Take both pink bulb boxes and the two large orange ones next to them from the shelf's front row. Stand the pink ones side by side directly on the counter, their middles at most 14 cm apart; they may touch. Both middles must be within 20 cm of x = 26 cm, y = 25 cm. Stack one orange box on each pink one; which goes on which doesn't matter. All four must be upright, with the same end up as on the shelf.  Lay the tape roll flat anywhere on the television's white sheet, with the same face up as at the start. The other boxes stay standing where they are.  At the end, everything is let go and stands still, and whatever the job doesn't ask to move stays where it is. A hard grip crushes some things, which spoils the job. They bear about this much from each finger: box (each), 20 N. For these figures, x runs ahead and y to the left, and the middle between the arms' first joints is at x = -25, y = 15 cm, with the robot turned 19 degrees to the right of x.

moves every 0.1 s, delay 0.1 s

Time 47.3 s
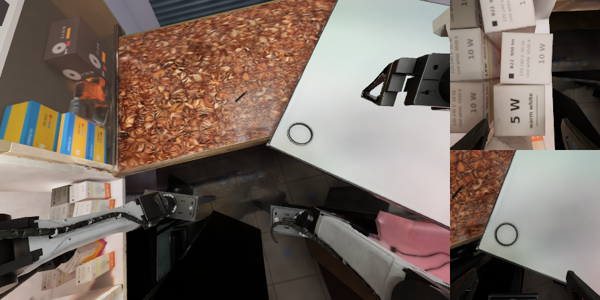C573 R576563296506589546599500486093 L368620220494591541599499517077

L498509497
L498508497
L499508497
L499507497
L499506497
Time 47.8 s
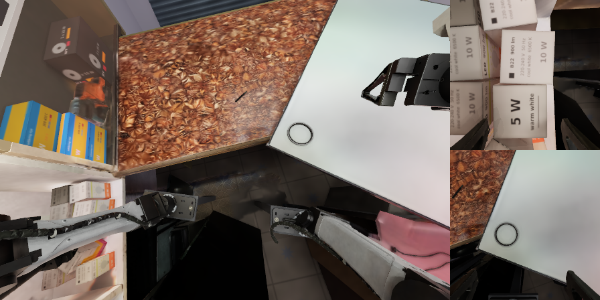C573 R576563296506589546599500486093 L368622219494591541599499517077

L499504498
L500502499
hold
hold
hold
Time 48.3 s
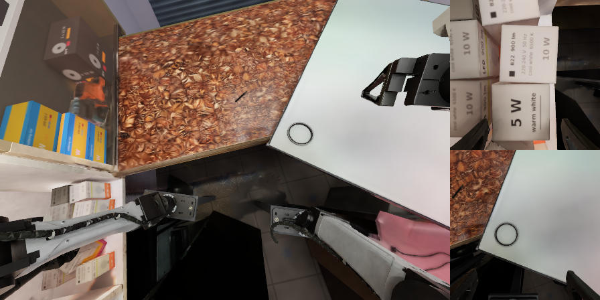C573 R576563296506589546599500486093 L368623219494591541599499517077

hold
L500500500
L500501499
L500503499
L500504500
L500505500
L500506500
L499506499
L499506500
L499506499
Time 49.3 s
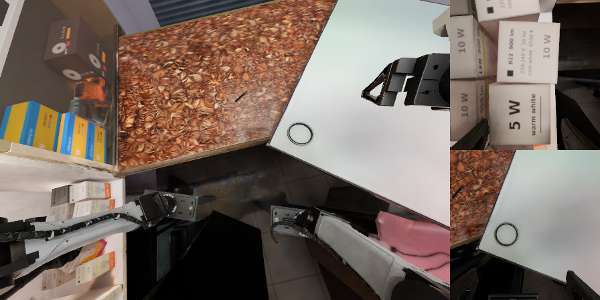C573 R576563296506589546599500486093 L368625219494591541599499517077

L499506500
L499504500
L499502500
hold
hold
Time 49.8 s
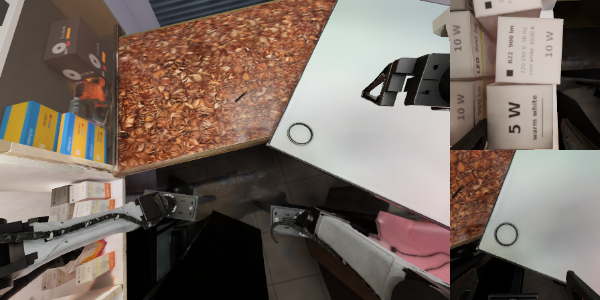C573 R576563296506589546599500486093 L368626219494591540599499517077

L500504500
L500507500
L500510500
L499510500
L497507499500499501495
L495504499500499501495
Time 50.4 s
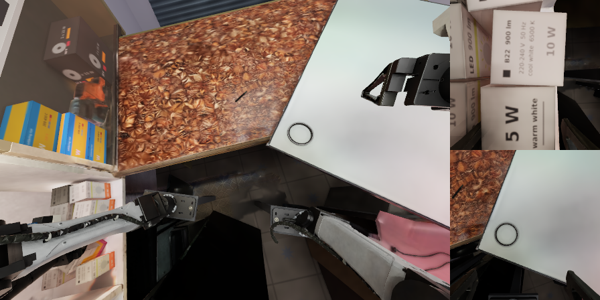C573 R576563296506589546599500486093 L368629219494591541599499517076

L496503499500500500495
L497502500501500500495
L497500500501500500495
L498499500500500500495
L497498500500499501495
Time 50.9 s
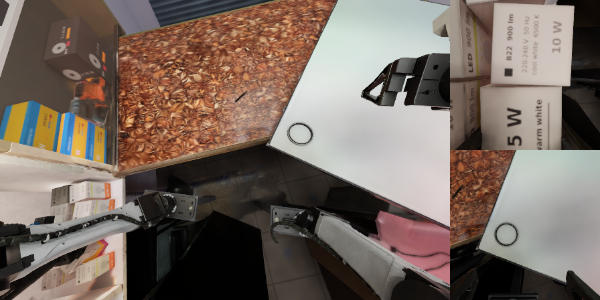C573 R576563296506589546599500486093 L368630219494591541599499517067

L497497500500499501495
L498497500500500500495
L498498501500500500495
L498498500500500500495
L500498500501499500495
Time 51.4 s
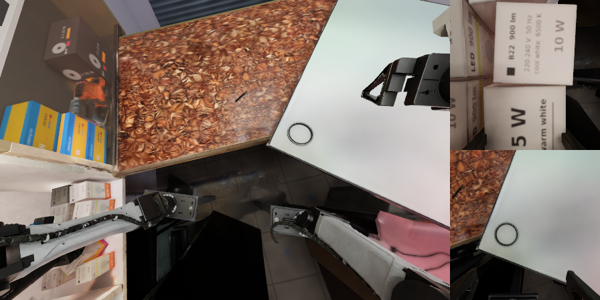C573 R576563296506589546599500486093 L367630218493591540599500517059

L500498500501499500495
hold
L500499502
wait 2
L503492501
L506484500500499499500
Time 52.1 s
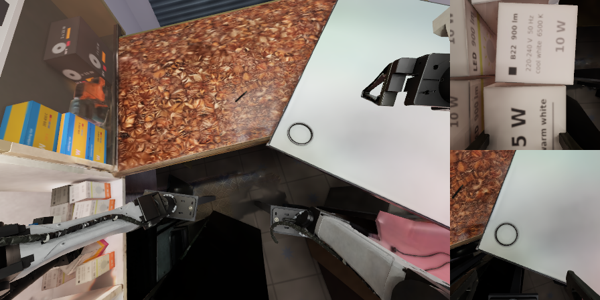C573 R576563296506589546599500486093 L367630218493591540598499517056

L514476500498497499500
L522469498496496498500
L536464500494493498495
L548464504493492495508
L551471514493493494500
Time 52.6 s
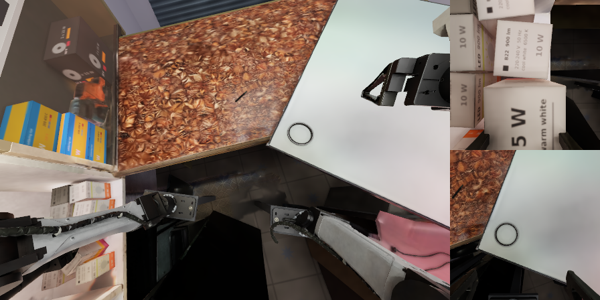C573 R576563296506589546599500486093 L372621218492592538598499522055

L547476521494494494500
L536484520496495495500
L528488526497497497500
L522490532497498498500
L521489539497499500500
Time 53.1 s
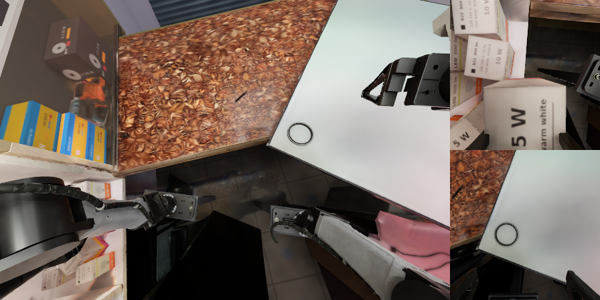C573 R576563296506589546599500486093 L386611226492594533596498529056

L516492527
L514494527499498501500
L513498531
L515498540501499501500
L511497531
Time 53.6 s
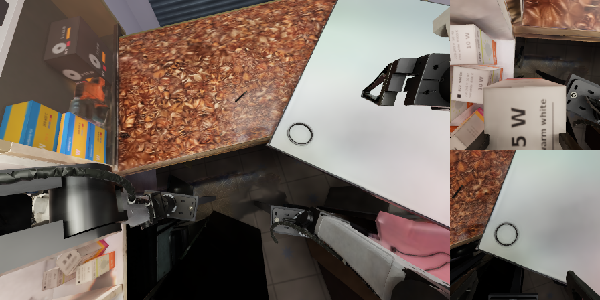C573 R576563296506589546599500486093 L391607240492595531596499527056

L512498530502497502500
L512500533503497502500
L516502540503499502500
L509501530503498503500
L508501529504497503500
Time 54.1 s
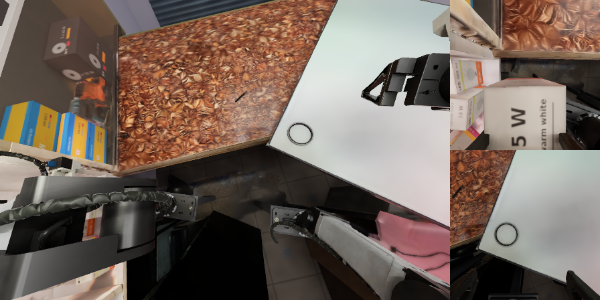C573 R576563296506589546599500486093 L399606254494594533597498523056

L508503531504496502500
L511504536504498503500
L513504537505498502500
L512504537505496502500
L508504533504496502500
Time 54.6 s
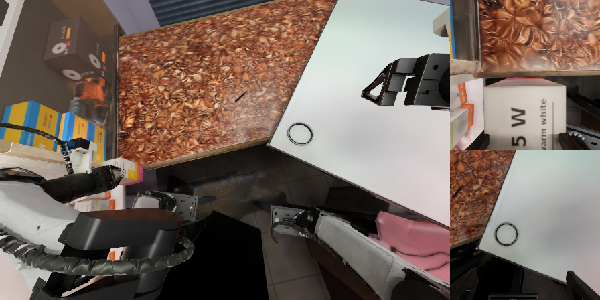C573 R576563296506589546599500486093 L407607267497593537598495519056

L508504533504495502500
L507504534504495502500
L506504533504495502500
L506503534504495503500
L507502537504495503500
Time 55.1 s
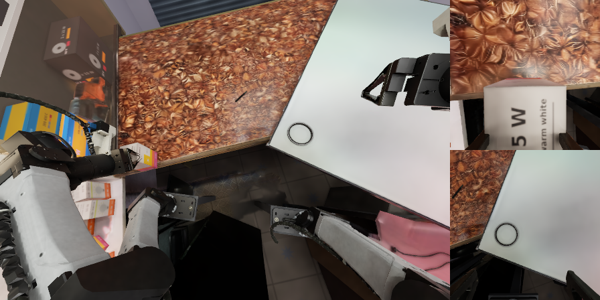C573 R576563296506589546599500486093 L417609280505592538598489515056

L508502538505496503500
L510502539505495503500
L511501540505494504500
L514500542506494504500
L515497543506493506500
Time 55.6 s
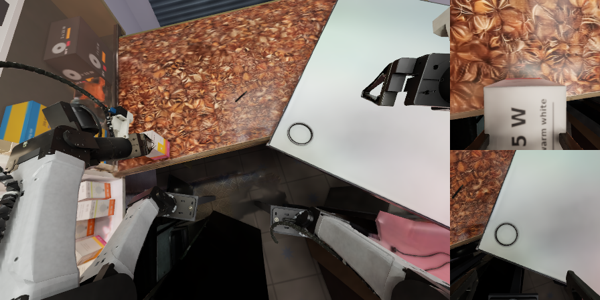C573 R576563296506589546599500486093 L427611291509593536598485512056

L515494545508492507500
L516490547509492508500
L506487541511492507500
L508486542511491508500
L513486542511492509500
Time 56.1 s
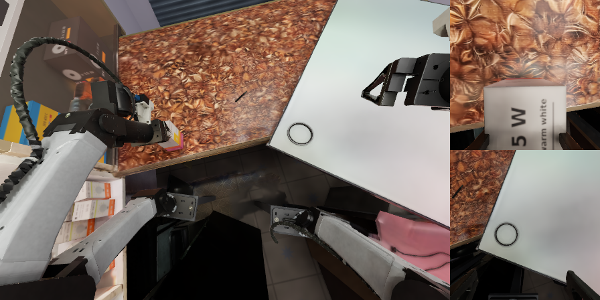C573 R576563296506589546599500486093 L438613301508594533598488512056

L518487543510493509500
L517488542510493508500
L512489538511492508500
L510489535511492508500
L505489530511493506500
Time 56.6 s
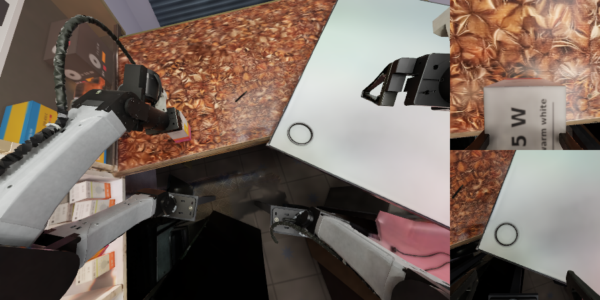C573 R576563296506589546599500486093 L448613310500595531599495514056

L503490528511494506500
L502491526511495505500
L504493525510496505500
L504492525510496505500
L503491525510497504500
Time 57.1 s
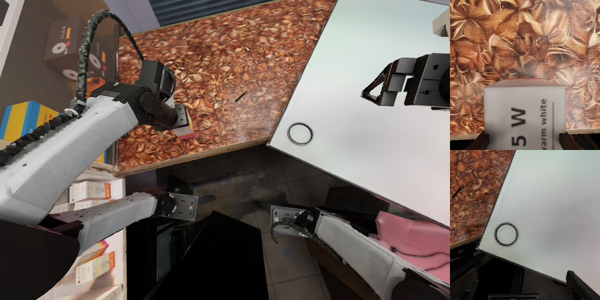C573 R576563296506589546599500486093 L451614313496595531598499518056

L502493523511497504500
L500495522511497504500
L500496520510498504500
L498496519510498503500
L497495517509498503500
